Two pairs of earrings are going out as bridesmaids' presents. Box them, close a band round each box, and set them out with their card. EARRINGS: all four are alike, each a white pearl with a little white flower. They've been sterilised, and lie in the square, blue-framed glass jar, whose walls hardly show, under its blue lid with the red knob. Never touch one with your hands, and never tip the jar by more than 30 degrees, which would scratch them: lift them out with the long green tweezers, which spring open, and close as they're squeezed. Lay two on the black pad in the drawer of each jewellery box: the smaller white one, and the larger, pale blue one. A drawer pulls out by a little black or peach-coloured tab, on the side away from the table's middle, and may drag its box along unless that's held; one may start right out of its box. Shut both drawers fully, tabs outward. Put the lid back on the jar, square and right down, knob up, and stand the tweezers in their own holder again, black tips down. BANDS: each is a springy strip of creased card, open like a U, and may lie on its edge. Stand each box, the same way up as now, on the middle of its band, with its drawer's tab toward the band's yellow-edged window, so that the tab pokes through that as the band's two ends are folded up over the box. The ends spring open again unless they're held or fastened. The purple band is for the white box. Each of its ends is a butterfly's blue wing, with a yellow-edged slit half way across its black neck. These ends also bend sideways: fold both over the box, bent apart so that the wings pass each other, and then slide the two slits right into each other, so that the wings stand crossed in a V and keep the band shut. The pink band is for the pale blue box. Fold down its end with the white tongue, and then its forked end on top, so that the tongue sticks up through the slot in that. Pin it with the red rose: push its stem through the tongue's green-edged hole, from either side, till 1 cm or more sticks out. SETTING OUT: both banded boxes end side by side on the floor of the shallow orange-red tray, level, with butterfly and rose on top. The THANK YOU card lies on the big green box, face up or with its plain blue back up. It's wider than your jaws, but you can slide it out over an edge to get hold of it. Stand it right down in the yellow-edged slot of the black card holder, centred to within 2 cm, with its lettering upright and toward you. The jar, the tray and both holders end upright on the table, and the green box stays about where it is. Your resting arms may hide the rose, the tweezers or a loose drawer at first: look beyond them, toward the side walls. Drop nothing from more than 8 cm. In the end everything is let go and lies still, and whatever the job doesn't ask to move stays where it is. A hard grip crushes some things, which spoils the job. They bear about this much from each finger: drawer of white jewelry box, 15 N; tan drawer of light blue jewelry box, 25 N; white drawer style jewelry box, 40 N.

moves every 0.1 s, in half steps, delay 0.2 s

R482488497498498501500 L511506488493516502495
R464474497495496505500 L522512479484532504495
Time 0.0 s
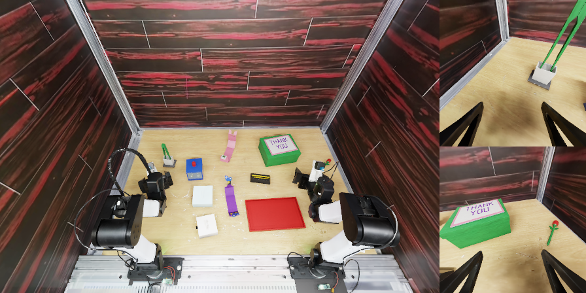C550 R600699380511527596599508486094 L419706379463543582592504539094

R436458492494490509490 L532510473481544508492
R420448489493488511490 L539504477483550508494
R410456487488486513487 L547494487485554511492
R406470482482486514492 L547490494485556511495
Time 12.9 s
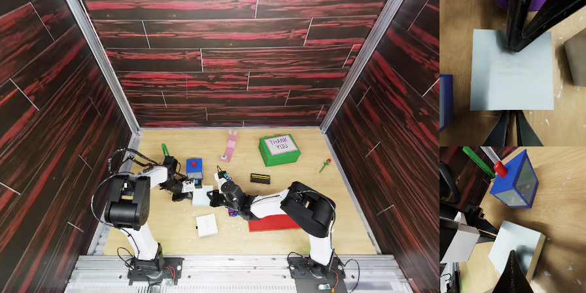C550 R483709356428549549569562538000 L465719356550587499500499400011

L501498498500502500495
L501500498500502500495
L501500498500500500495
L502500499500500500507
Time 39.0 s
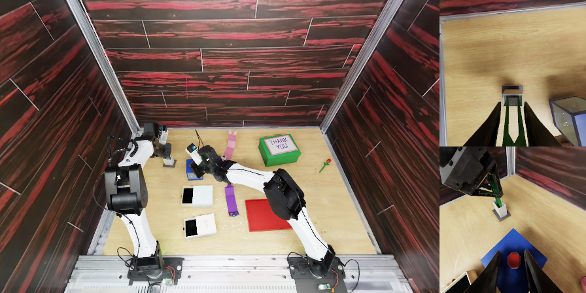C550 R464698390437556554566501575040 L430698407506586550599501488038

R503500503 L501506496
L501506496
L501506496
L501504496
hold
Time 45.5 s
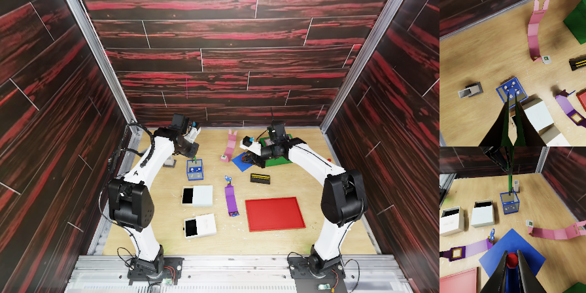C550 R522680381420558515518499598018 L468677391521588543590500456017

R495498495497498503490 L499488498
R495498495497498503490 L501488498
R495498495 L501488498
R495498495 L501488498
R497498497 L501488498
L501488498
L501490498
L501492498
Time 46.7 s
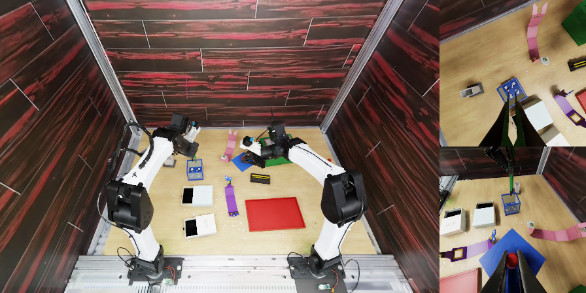C550 R522679381419557514517500599018 L468675391522587544590500456017

L499520498503514497500
L497536495507526496500
L502560501505532495500
L505568512504532493500
L510560525506524493500
L513562528505518495500
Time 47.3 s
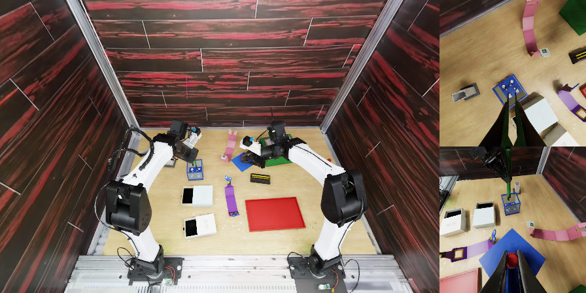C550 R522679381419557514517500599018 L468684388527587542584500446017

L510550523501512496500
L506538518499508498500
L505524514499506498500
L502520509
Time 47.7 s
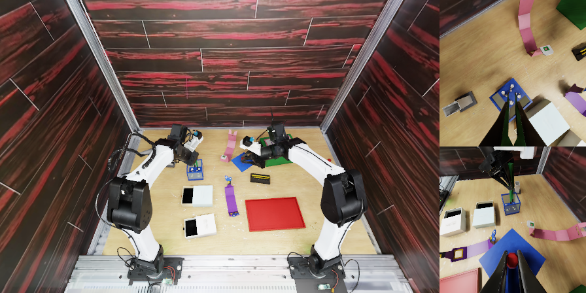C550 R522679381419557514517500599018 L469689391530585543581501442017

L502522507497504497500
L501524504495504497500
L501524502495504497500
L499526502492504498500
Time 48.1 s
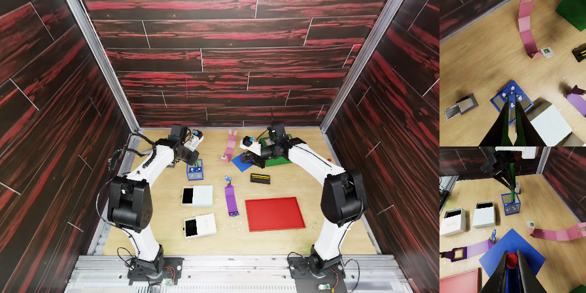C550 R522679381419557514517500599018 L469688392531584544581501441017

L499526502492504498500
L499524502494502498500
L499524502492502498500
L499524502492502498500
L499524502492504498500
L496540501490504497500
L492556500486504496500
L492560500486504496500
L492558500488504497500
L496548501492504498500
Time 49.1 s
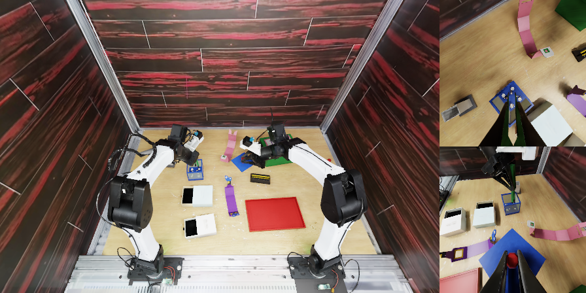C550 R522680381419557514517500599018 L469692391531585542581499441017

L499540504495504497500
L498540506494502498500
L499542504
L499540504494502500500
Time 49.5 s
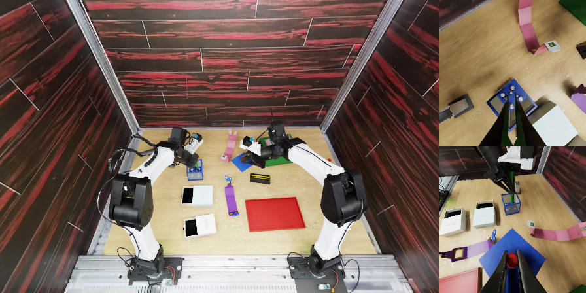C550 R522680381419557514517500599018 L469694392532585542581499441017

L498536501494502500500
L499524502496502499500
L498514501
L498512501
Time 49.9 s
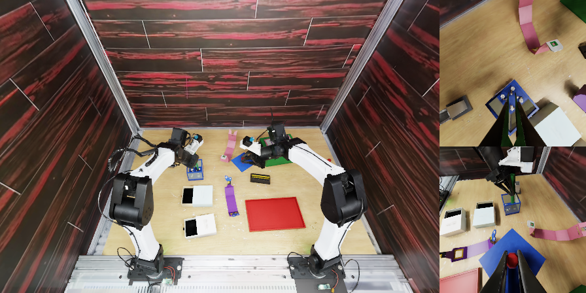C550 R522679381419557514517500599018 L469696392532585542581499441017

L498512501
L498512501
L498512501
L499512502
L499512502
L499512502
L499510502
L499510502
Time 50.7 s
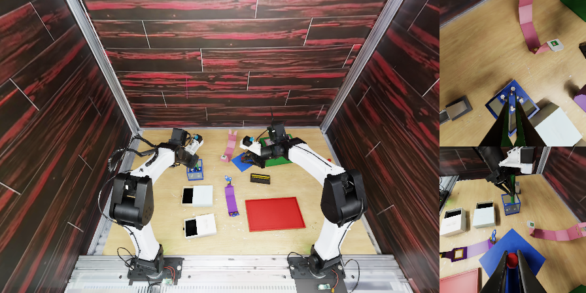C550 R522679381419557514517500599018 L469696392532585542580499441017

L499510502
L498510501
L499510502
L499510502
L498510501
L499508502
L499510502
L499510502
L499512502498502499500
L499514502
L498528501496502499500
L498540499492500500500
L498538499492500500491
L499534498492500500491
L497528497494500500495
L495528497494500500500
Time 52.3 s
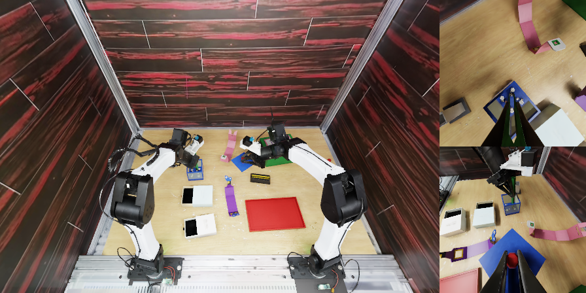C550 R522679381419557514517500599018 L469697392532585541580499440013

L495528497494500500500
L495528497494500500500
L495518497496500501504
L495508497498500499500
L497508497
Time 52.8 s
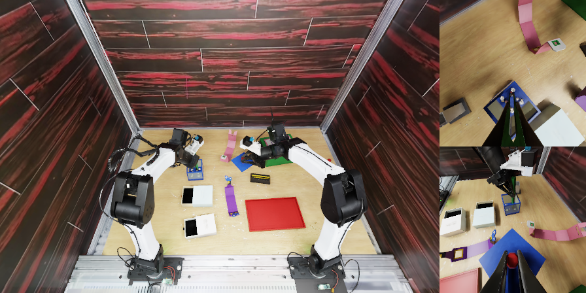C550 R522679381419557514517500599018 L469697392532585541580499440013

L497508497
L495490495
L494470492
L493448488
L491426485
L491402485
L490386483
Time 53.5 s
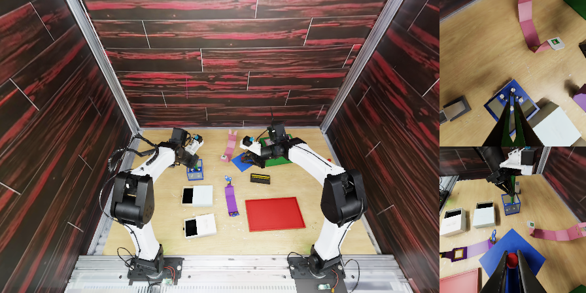C550 R522679381419557514517500599018 L469695391532586539580497440012

L488380466
L486384449
L480432410
L475476384499502498500
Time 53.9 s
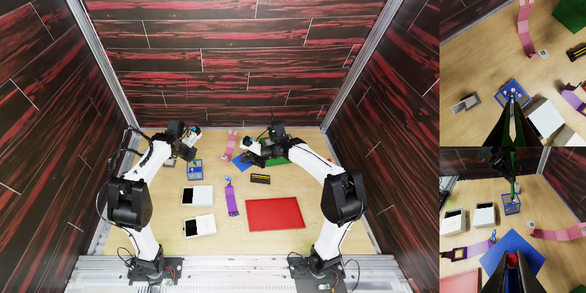C550 R522679381419557514517500599018 L468679390532585542580499441012

L470510360
L470518360
L473514367499502498500
L473514365496502499500
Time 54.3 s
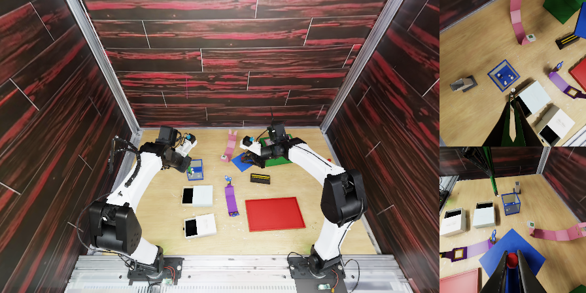C550 R522679381419557514517500599018 L463679369532586539580497441012

L479520397501502498500
L487528430503502497500
L494542467
L500550492
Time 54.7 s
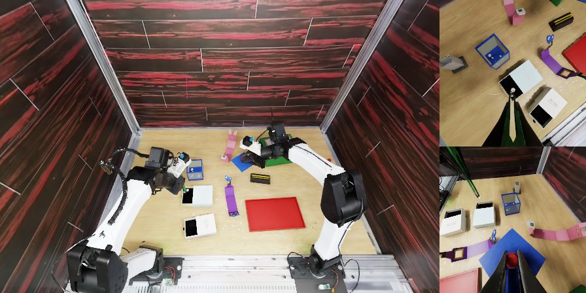C550 R522679381419557514517500599018 L459682351532586540580498441012

L503530505507500498500
L504506509509500498500
L505488512511500497500
L504486509509500498500
